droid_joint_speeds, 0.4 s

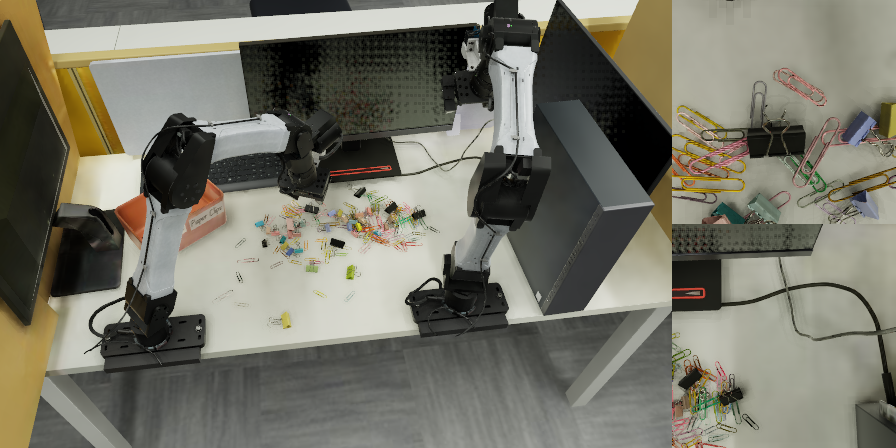R joints -13 76 97 -84 -5 -11, 270 -359 313, 47 -2 -88, -2 -100 1, 95. L joints -52 117 92 -53 -5 -28, 280 -27 77, 21 -11 -97, -40 -91 2, 56. Camera -559 16 977, 64 -8 -76, -12 -99 0

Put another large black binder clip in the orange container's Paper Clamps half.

[0.00, 0.00, 0.00, 0.00, 0.00, 0.00, 0.00, -0.01, 0.01, 0.01, -0.01, -0.02, 0.00, 0.40]
